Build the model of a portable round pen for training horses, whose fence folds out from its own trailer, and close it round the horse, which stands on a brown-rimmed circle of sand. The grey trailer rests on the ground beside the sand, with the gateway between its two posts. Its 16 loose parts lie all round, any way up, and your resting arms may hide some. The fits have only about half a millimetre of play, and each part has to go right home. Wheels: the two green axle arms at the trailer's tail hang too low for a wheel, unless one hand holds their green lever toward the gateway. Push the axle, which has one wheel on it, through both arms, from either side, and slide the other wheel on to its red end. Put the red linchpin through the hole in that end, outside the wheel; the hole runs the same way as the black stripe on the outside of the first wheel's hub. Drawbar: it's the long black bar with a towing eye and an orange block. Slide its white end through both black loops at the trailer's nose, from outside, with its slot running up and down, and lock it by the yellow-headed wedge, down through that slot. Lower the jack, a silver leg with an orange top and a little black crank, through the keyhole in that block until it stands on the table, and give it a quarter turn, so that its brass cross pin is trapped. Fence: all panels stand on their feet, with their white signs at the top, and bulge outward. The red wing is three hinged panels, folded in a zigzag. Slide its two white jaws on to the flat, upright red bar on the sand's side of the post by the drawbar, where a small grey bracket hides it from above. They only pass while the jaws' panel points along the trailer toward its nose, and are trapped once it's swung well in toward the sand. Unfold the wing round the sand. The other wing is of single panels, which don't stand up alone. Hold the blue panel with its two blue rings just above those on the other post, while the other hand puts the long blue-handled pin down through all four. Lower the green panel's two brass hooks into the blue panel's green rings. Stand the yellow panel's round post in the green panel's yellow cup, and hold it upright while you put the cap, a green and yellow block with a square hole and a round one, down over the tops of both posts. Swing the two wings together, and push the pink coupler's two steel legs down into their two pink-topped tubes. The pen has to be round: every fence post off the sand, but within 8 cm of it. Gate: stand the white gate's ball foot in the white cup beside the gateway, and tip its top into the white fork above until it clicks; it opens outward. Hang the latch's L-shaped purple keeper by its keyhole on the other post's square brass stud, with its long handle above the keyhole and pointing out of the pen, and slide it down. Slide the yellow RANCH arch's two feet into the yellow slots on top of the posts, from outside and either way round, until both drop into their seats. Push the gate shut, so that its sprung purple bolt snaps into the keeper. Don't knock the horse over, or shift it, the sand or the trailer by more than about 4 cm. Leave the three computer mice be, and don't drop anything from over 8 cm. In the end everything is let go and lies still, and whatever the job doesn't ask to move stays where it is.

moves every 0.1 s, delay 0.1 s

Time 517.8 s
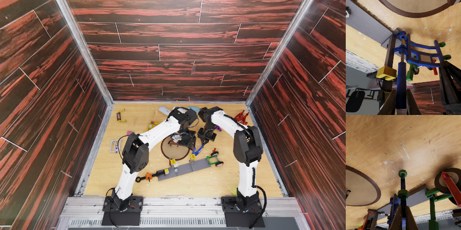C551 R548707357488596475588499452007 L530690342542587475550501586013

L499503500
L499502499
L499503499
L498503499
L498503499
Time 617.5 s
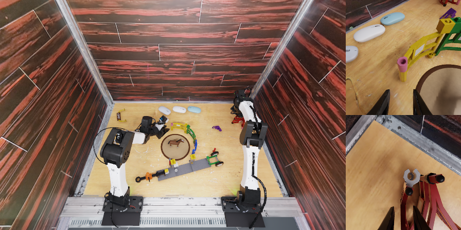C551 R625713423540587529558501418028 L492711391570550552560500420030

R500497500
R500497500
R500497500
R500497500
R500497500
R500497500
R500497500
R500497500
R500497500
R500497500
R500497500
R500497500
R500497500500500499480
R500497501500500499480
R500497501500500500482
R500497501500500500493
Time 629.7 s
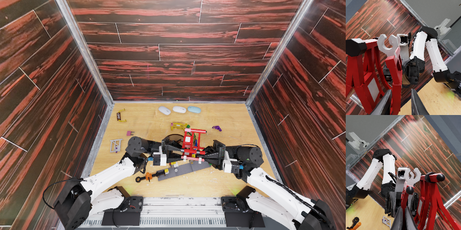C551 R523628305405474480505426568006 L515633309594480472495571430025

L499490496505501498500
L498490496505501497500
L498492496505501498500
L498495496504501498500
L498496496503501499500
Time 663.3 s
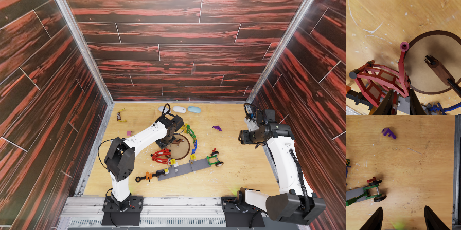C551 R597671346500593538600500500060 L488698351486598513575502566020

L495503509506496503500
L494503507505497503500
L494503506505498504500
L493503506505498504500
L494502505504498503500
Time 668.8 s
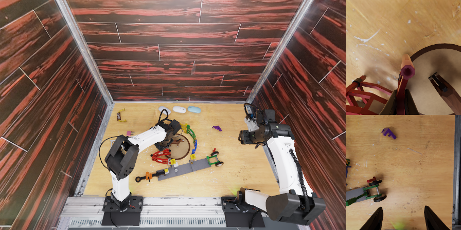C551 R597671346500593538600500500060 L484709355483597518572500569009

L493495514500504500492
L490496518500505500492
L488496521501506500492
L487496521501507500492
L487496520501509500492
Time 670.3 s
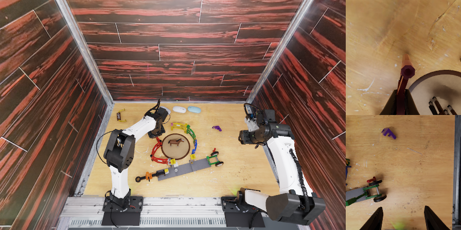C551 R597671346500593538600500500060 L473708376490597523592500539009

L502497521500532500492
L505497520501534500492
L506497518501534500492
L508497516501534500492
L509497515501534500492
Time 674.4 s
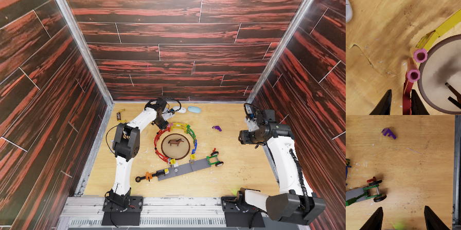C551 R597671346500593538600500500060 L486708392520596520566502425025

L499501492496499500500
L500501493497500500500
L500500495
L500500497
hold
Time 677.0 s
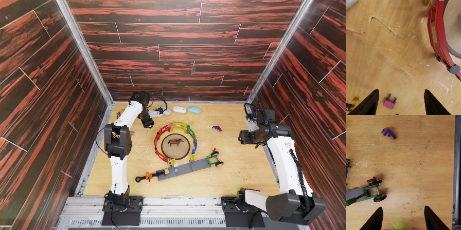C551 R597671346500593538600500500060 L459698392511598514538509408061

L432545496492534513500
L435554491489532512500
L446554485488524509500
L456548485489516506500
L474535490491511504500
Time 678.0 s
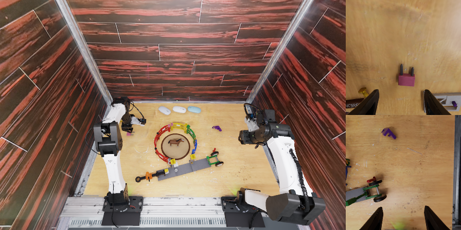C551 R597671346500593538600500500060 L430711390501600506501506400061

L498518495495502501500
L498510497497501501500
L498503498
hold
hold
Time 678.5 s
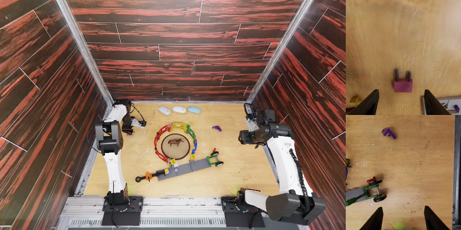C551 R597671346500593538600500500060 L429715389500600501499501400061

hold
L501504500
L503507501
L503510500
L503512500
L503512500
L503511501
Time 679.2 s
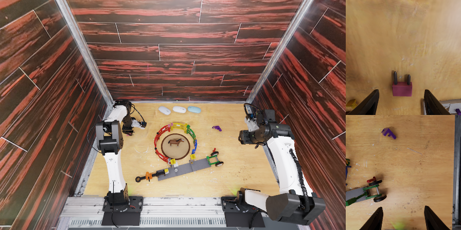C551 R597671346500593538600500500060 L429718388500600501499501400061

L502511502
L502512502
L502509502
L502509501
L502508502
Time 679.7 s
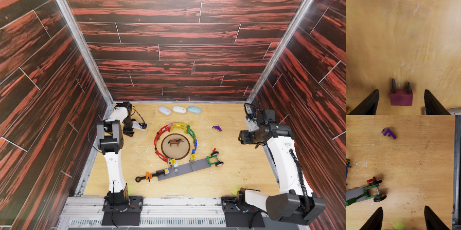C551 R597671346500593538600500500060 L429722388500600501499501400061

L502508501
L502509500499499501500
L502510499
L502508500
L503505500
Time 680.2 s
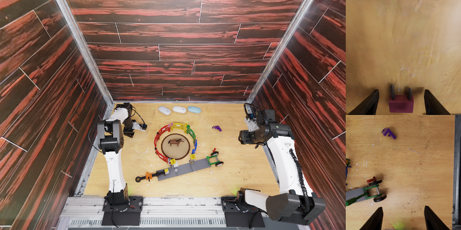C551 R597671346500593538600500500060 L429725388499600500499500400061

L503502500
L503501500
L503501500
L503501500
L503501500
L503501500
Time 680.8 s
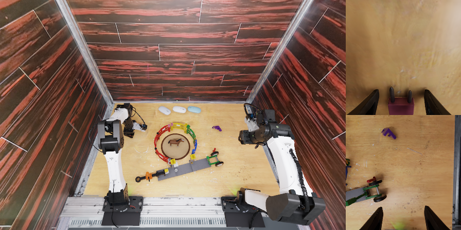C551 R597671346500593538600500500060 L429725388499600500499500400061

hold
hold
hold
hold
L500500500500500500469
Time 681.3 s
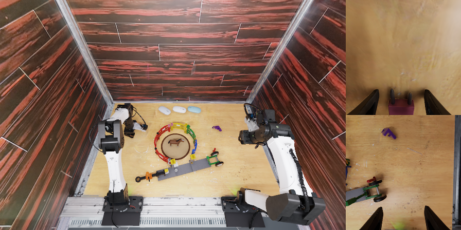C551 R597671346500593538600500500060 L430725388499600500500500400061

L500500500500500499469
L500500500500500499469
L500500500500500500484
L500500500500500500488
L500500500500500499488
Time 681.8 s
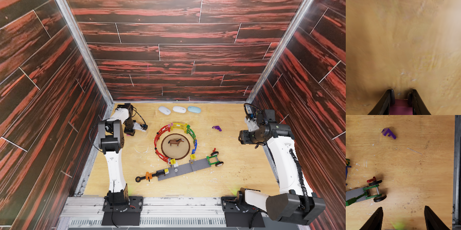C551 R597671346500593538600500500060 L430725388499600500500500400028

L500500500500500500488
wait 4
R495498522508506505508 L500493503502495501490
R490496544516513510508 L501486506503489502490
R479497566523518518500 L509478521512475504490
R470500578526520525500 L517469535520464507490
R459500581527520532500 L533461549532453504490
R454496581529520536500 L543452558541445502490
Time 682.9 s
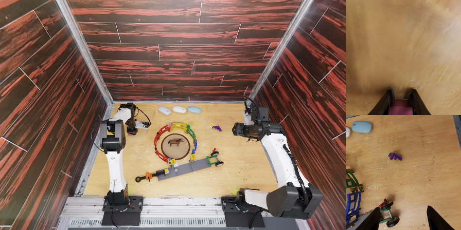C551 R591673363495584554598515485067 L433725391494600505521506403028

R445490575528519542500 L549443557546441494490
R440485570528517546500 L551437556549440487490
R433479560526513552500 L552434549550441479490
R428476551524510556500 L553432544550443473490
R423472535520505561500 L556429537550446465490
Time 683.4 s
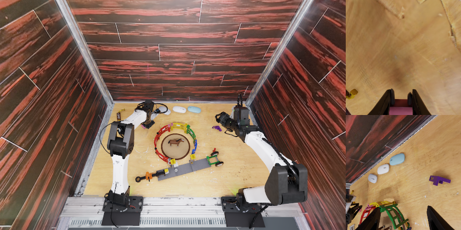C551 R570677386474560576574563476067 L457715405487590540574536443028

R420467523518501564500 L558425534550449459490
R422468504513496564500 L557425527549452452490
R426468491509492563500 L557425523548454448490
R441481482504490549500 L554427514545458443490
R455493479500490535500 L553427509543461439490
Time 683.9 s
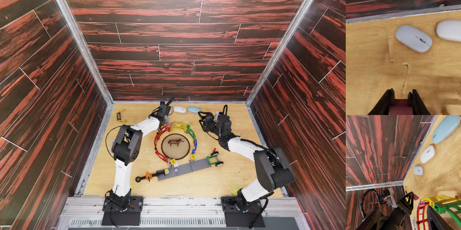C551 R539678389445524580515597481067 L482704409492570570600508504028

R475491486501494521500 L549426501540464435490
R487488493503497513500 L547422496539467432490
R495486498504499508500 L543421490536470429490
R497491498504499504500 L541421485534473427490
R497495498503499502500 L536424480530477429490
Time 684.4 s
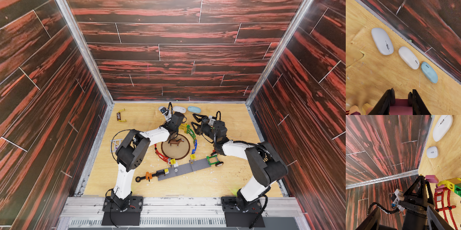C551 R531677386437512576494598480067 L504695404502547588573439530028

R497497498503499502500 L531428476527481430490
R498499498 L523438477521487444490
R498501498 L516446479516491458490
L506451490513493472490
L499454497511494481490
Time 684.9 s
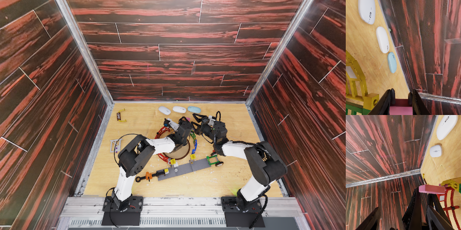C551 R531676385436508576492598483067 L518688393510528595522406526028

L495458501510494486490
L494460501509495489490
L494461501509496491490
L495462501509496492490
L496466501508497493490
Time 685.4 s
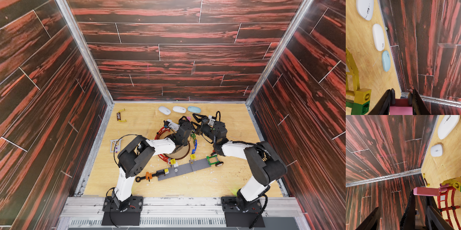C551 R530676385436508576492598483067 L518683393510524597512403523028

L497478500505498495490
L499492500
hold
L502504500
L502504500
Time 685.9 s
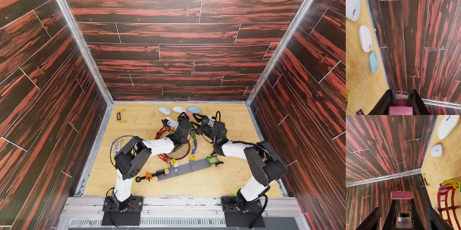C551 R530676385436508576492598483067 L517675393508517598505402517028

L502504500
L502504500
L501504500
L501504500
L502504500
L501504500
L501504500
L501503500
L501503500
L501503500
L501503500
L501502500
L501502500
L501502500
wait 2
R498500503499501498500
R495501507499502497500
R492499509500502497500
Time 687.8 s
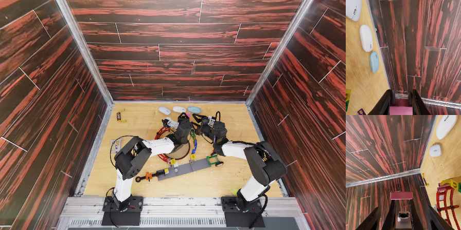C551 R530677385436510576493598481067 L517676393509518598506402517028

R490494512501503498500
R492490515502503499500
R493489515503503500500
R495490515503503500500
R495491514503503500500
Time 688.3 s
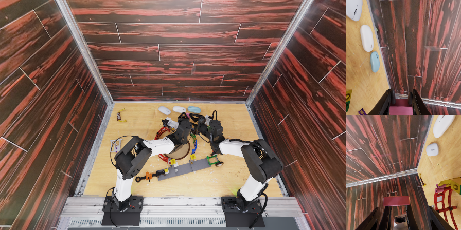C551 R526679387435513575496598480067 L517676393509518598506402518028

R496490512503503501500
R496489512503502501500
R496489512503502501500
R497488511503502501500
R498488509503502501500
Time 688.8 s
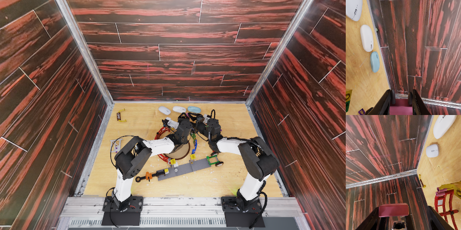C551 R524680390436513575496598479067 L517676393509518598506402518028

R499488507503502501500
R499489507503502501500
R499488507503502501500
R500489507503502501500
R500490505503502501500
R501494503
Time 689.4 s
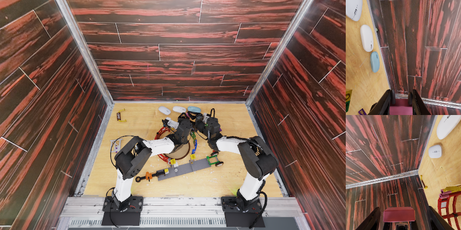C551 R524678391436512576496598481067 L517676393509518598506402518028

R501497501
R500497501
R500497500
R499497500
R500498500
R500498500
R500498500
R500498500
hold
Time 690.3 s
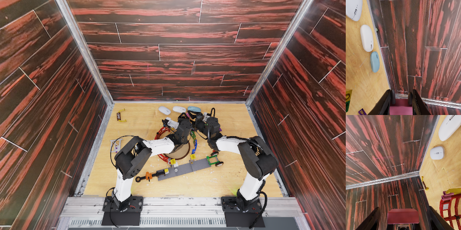C551 R524677392437511577495598482067 L518676393509518598506402518028

R500499500500500500469
R500499500500500500469
R500500500500500500468
R500499500500500500484
R500499500500500500487
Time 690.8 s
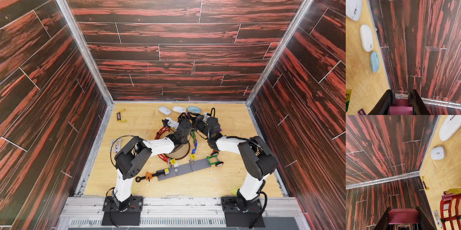C551 R524677392437511577495598482036 L518676393509518598506402517028

R500499500500500500487
R500499500500500500487
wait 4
L500500500500500500520
L499500500500500501520
L498501493499500503515
L497501486499500505500
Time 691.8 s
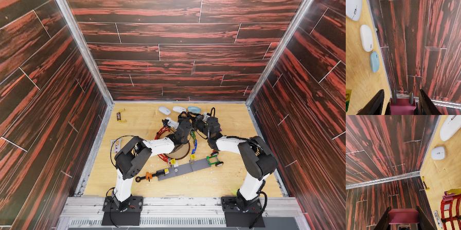C551 R524677392437511577495598482036 L518676393509518598506402517046

R501506499499500497490 L487503483496502514513
R502511500499501494490 L476505482493503522513
R495522506500500479490 L456501493489505534507
R489531513502500465490 L444498502486508542500
R477536517505495449490 L427500509482510547500
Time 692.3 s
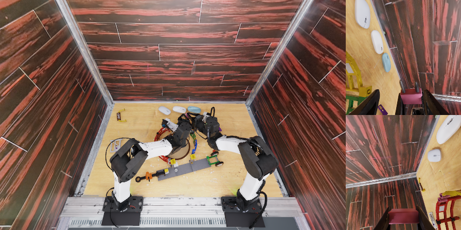C551 R523678393438516577504599484035 L513678389509527596527407523059

R472546517506491437490 L419506507478512550500
R471550510506486430490 L420508497475516548500
R475551503506483428490 L423505489473518545500
R481548494505479428490 L425502478473521540500
R486544489504476429490 L426499471472522536500
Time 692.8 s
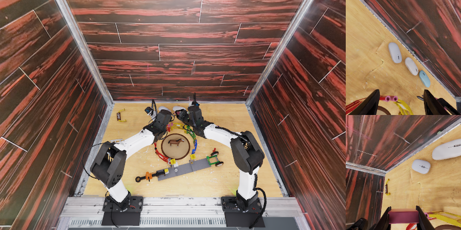C551 R507683401448543573567574504035 L481679393497552586573442538059

R490538484504474433490 L429500459471523532500
R493532482504473437490 L432499452470524528500
R495531482503477449490 L439499442470526523500
R496529486502481460490 L443498435470527519500
R501532490499489474490 L451496427471528514500
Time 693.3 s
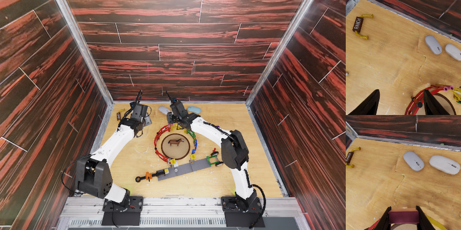C551 R496686397463566566592515537035 L452677382491575566594484531059

R503531495498496485490 L458494422472528511500
R506526498497500491490 L467492420475527506500
R505519499498501495490 L474490420478525503500
R504516499498501496490 L481488435485518500500
R504515498497501497490 L486486450491512499500
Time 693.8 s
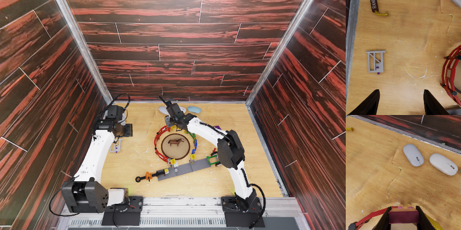C551 R496690396468570564590501544035 L434674357495590544600501509059

R504515498497501497490 L494490469495508499500
R504515498497501497490 L499494480497505499500
R504515498497502497490 L502497487498504499500
R503513498498501498490 L502497491
R503509498 L501496492
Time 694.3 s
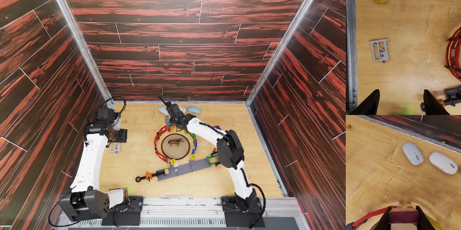C551 R496692396470571563590499544035 L431671349499593538600501501059

R501505498 L501496493
L500496494
L500497496
hold
hold
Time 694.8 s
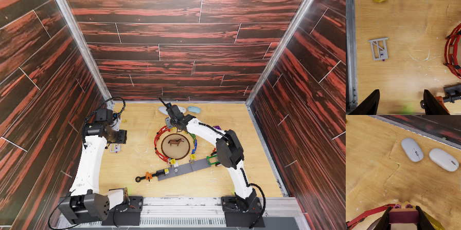C551 R497695395471572562590499544035 L431670347500592538600500500059

R499498501
R499498501
R499497501
R499498501
R500498501
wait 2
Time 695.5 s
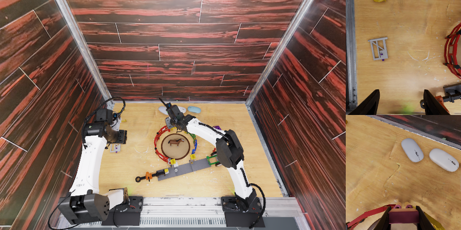C551 R497694395471572563590499543035 L431670347500592538600500500059

hold
R500500500500501501490
R500501499501501502490
R501502499502502502490
R501500500503502503490
R499494501504501503490
R499491501503501503490
